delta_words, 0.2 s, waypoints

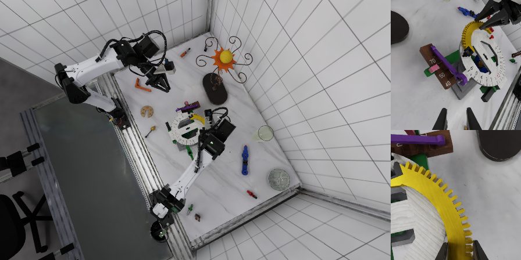R 64 803 147, -9 88 48, 98 0 19, 26. L -139 735 331, 61 61 -51, -23 -48 -85, 21. Camera 976, 0 98 17, 100 0 0

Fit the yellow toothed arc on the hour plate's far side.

R down 4 tipaway 0 close 26 L right 0 tipaway 0 close 1
